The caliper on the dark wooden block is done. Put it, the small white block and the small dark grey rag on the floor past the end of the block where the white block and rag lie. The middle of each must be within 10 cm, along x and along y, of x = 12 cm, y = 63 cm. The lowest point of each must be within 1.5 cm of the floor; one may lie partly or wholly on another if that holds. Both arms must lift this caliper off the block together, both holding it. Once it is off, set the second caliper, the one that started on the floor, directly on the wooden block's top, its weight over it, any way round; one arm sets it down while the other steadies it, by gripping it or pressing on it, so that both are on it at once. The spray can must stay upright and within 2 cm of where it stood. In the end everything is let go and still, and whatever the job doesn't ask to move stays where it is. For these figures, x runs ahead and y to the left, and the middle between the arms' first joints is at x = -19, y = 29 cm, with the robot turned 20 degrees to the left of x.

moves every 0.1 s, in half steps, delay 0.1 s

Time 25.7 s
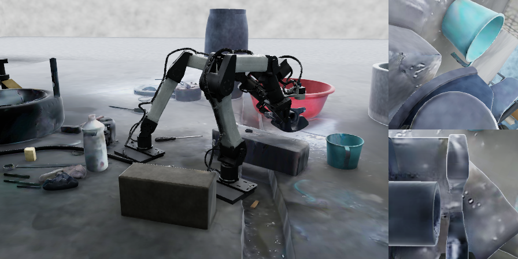C518 R588592562544589514525502403014 L593589587572558461567427515064

R471504569499498502490 L451500559494492501490
R473502570500498500490 L451498559493494500490
R474498569498498499490 L454496556493494500490
R475498567497498498490 L454496556493496500490
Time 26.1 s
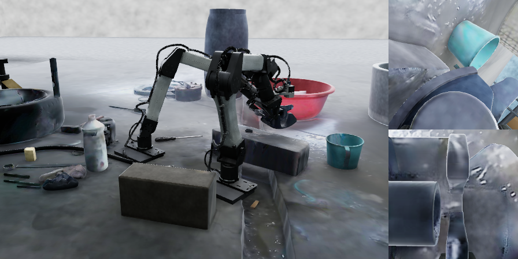C518 R581593575541589518533504406014 L584589600574559467567428519064

R475498567495498497490 L456496552491496499490
R473500566495498497490 L454500551491496499490
R473504563495498497490 L453502549490498501490
R474504561493498496490 L455504550490498501490
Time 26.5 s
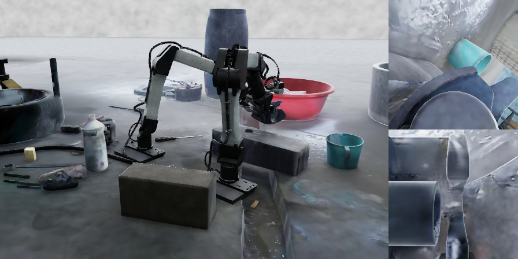C518 R575592588539589522540505409014 L575588613576559473565428523064

R475504560493498496490 L456502548490498501490
R472504560493496496490 L453502549490498501490
R470506559492496497490 L452504548489498503490
R470506559490496496490 L451506545489498503490
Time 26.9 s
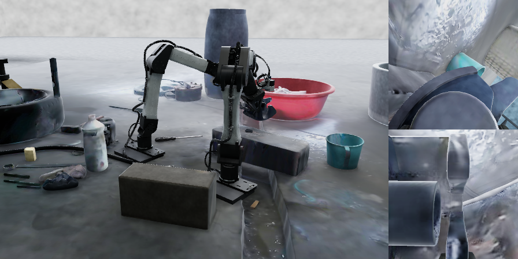C518 R569592601538589525546506412014 L568588626578559479562427527064

R470508559490494496490 L451506545487498502490
R469510554488496497490 L450508542486500503490
R468512551488496497490 L452510539486500503490
R470512548486496496490 L453510537483502504490
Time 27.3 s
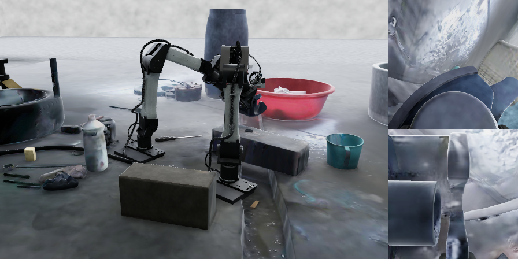C518 R562591614535589529553506416014 L559587639580558486560426531064

R468512548486496496490 L455508535485500502490
R469512549486496496490 L456506536485500502490
R470514552487494494490 L461506537487500499490
R472518553490494494490 L465506537488500497490
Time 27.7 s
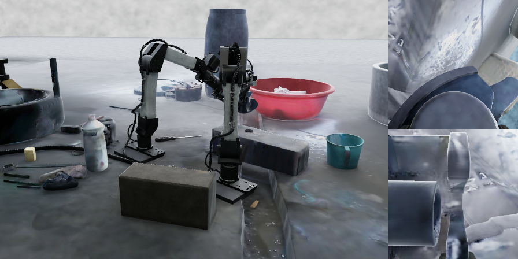C518 R556591627533589532559507420014 L551587652581558492557426535064

R473526554493496493490 L467516534489502495490
R476534553494498494490 L468526532489504495490
R476546553494500494490 L474538531487506494490
R479554557497502493490 L480544532488506493490
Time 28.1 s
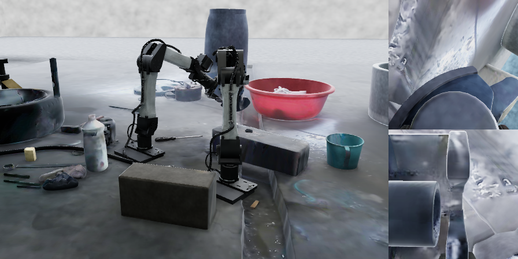C518 R549593639531588535564508424014 L543588663582557499554424536064

R485568554497504493490 L490558531488508493490
R488580549495504492490 L496572528485510493490
R492594540493506493490 L501590522481512493490
R494602532491506492490 L500600514477512495490
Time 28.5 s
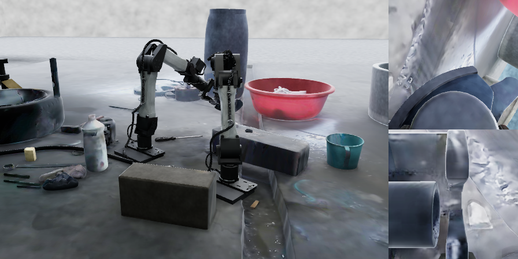C518 R544600649529587539567511427014 L536594673582557506552422535064

R495602523488504493490 L499602509474510496490
R497598520487504490490 L500598504473508495490
R504588509487506490490 L505588496473508495490
R506582501489506488490 L507582488473510495490
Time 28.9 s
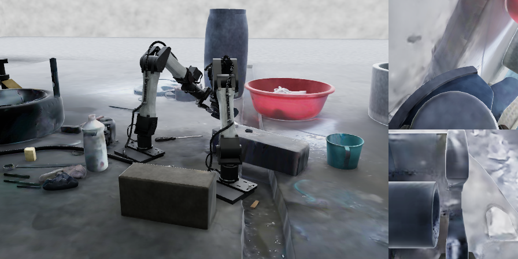C518 R540612655527588539568511428014 L533606679581558507552423537064

R511572493489508488490 L512572481473510495490
R515568488487508487490 L515568476471510494490
R516568482487508487490 L515568472471510494490
R516570477485508486490 L515572469468510494490
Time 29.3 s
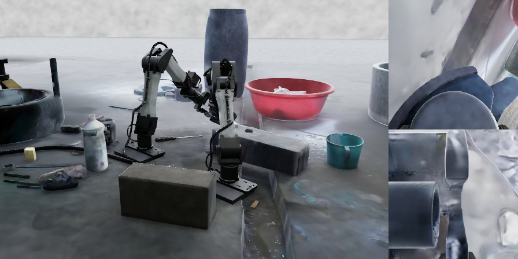C518 R539617658526588539569511428014 L531612682581559508552423537064

R516568475485508486490 L515570465468512494490
R515566472484508488490 L515568465467512496490
R515562472485508486490 L513564464467512496490
R515560472487508487490 L513562464467510496490
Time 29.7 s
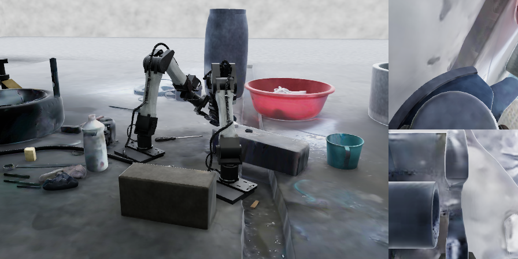C518 R539621659526588538568511428014 L531616682581558508552423537064

R515560469485508486490 L513562461467510496490
R516562467484506488490 L511562460467510496490
R515560465482506487490 L509562459464510497490
R515560465482506487490 L510562457464510497490
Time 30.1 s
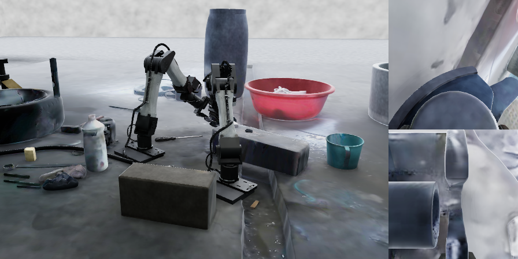C518 R539623659527588539568511428014 L531618682581558508552423537064

R515556465482506487490 L510558457464510497490
R516552463482506487490 L510554457464510497490
R516550463482506487490 L510552457464510497490
R516548463482506487490 L510552457464510497490
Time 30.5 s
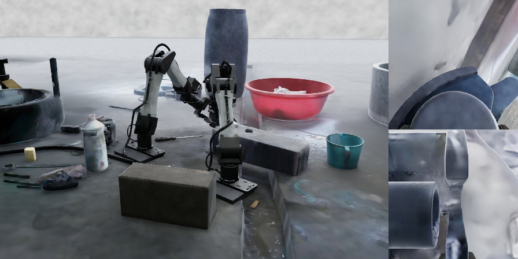C518 R539625659527588539568511428014 L531619683581558508552423537064

R516548463482506487490 L510550457464510497490
R516548463482506487490 L510550457464510497490
R515544465481506488490 L510546457466508498490
R516534470484504488490 L507534462468506499490
R515530472485502490490 L506528464471504501490
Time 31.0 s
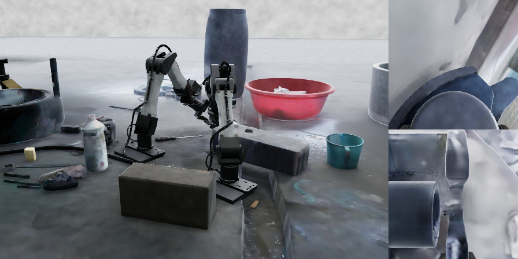C518 R539627658529588537567509426014 L532622682582557504552423537064

R512530472485502493490 L503526464473504502490
R511530474486502496490 L502526463472502504490
R510528476486500496490 L501524465474502505490
R508528476487500499490 L499524467475502506490
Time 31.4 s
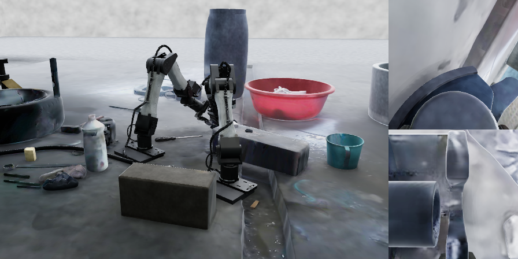C518 R540627658532587537567507426014 L532622682583555503551422538064

R508528476487500499490 L499524467475502506490
R505528477486500500490 L499522467475502506490
R502526478487500502490 L498522468477502507490
R502526478487500502490 L498522468477502507490
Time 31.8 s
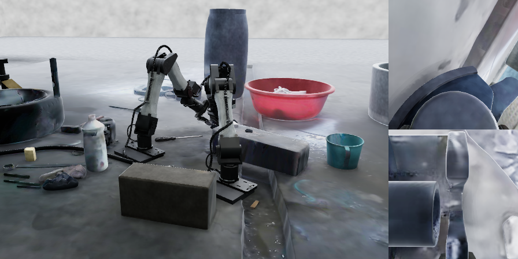C518 R540627658533587537567506426014 L533622682583555502550423538064

R501526479487500502490 L498520468477502507490
R496512491493500503519 L500510486491502504523
R493498503501500503519 L501498503504500500523
R493498503502500504516 L501496503504500500520
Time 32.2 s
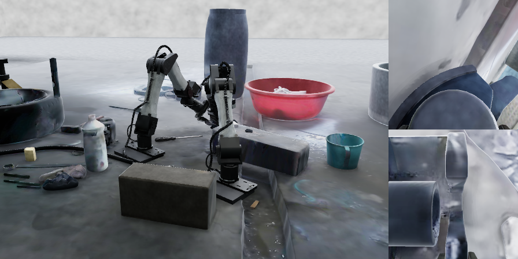C518 R540627658534587536567505426024 L534621680585553499549422539075

R492496502 L485512521508490510500
R491496492499502506500 L478520510505494515500
R491494485494504506500 L473524498501498517500
R482468484497498505500 L451516491503502518500
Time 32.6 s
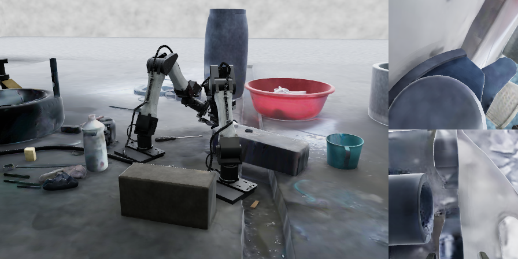C518 R541628657535587535567503426032 L535620679586551497548421538086

R472446480497494505500 L429506486502502523500
R468420487501476506500 L418496484509506527500
R465392492507462504500 L412492486519506530500
R478376475507460504500 L424502493526508535500
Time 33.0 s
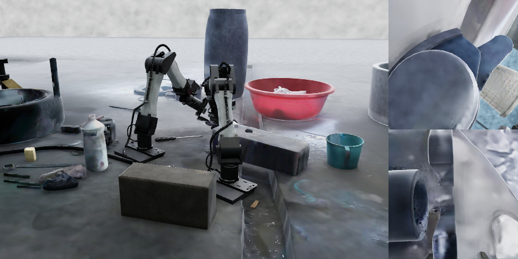C518 R541627655536587534570499428032 L532616675587549491549419532086

R494374461510464506500 L434512497528508539500
R509382451509468508500 L440520502529508541500
R504410467508476510500 L441530508524500541500
R512416472510478511500 L443526505530504542500
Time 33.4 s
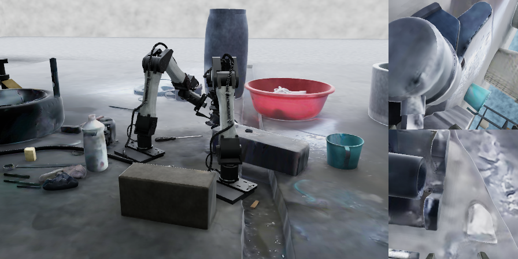C518 R543615648533587538580496440032 L530610672585550486552416517086

R512422462510476511500 L446522500538510545500
R502430466511478512500 L448524503534506544500
R509420466516486512500 L448522503538510545500
R512418465519492512500 L446528504540510549500
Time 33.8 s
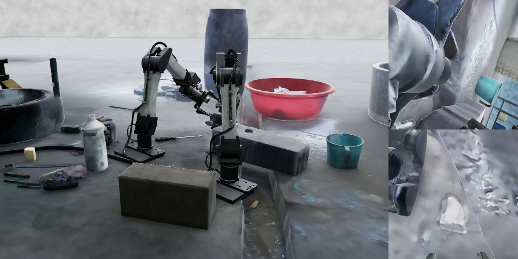C518 R548610640531587537584493446032 L531606669583553483554416502086

R516424451518494513500 L446528500547516550500
R519426446519496512500 L447522495553518552500
R517430442519494512500 L448520493554518553500
R514438440517494511500 L448522493556516554500
